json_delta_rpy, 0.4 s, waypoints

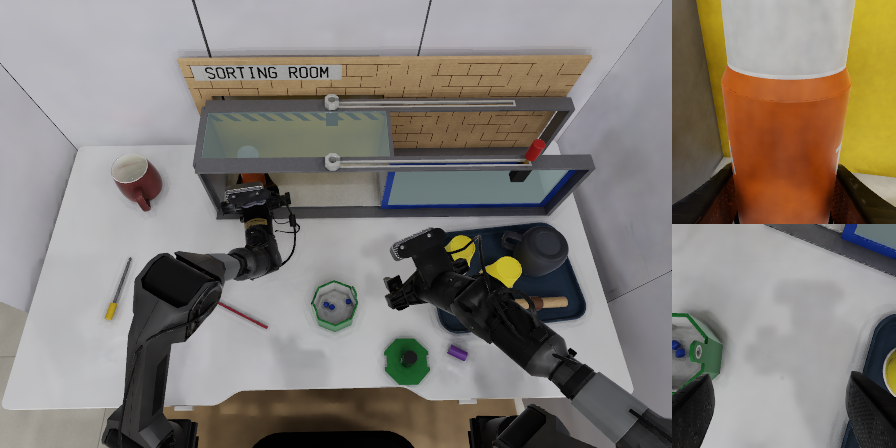R 259 -131 157, 49 27 -83, 46 -89 -2, 72. L 517 177 61, 97 18 -17, 18 -98 -1, 50. Camera 2 2 868, 45 -1 -89, 0 -100 1

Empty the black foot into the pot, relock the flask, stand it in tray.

{"right": {"position": {"x": -37.3, "y": 99.4, "z": 37.8}, "rotation": {"roll": 2.6, "pitch": -9.5, "yaw": 29.7}, "grip": 0.73}, "left": {"position": {"x": -86.5, "y": -15.6, "z": 15.0}, "rotation": {"roll": -1.0, "pitch": 2.0, "yaw": 0.3}, "grip": 0.40}}
